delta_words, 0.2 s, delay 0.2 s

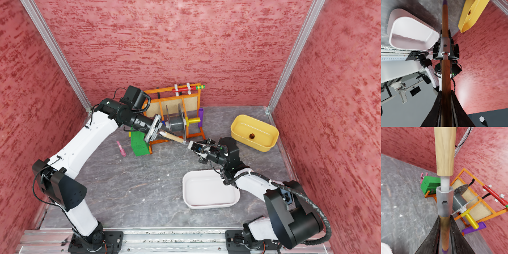R 3 677 458, -83 16 54, 39 -54 75, 16. L -65 561 412, 87 47 -15, 42 -54 73, 16. Camera 883, 0 77 63, 100 0 0

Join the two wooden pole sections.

R left 2 up 10 tipaway 1 ccw 1 tipleft 1 close 16 L right 5 down 13 away 9 tipleft 1 close 16
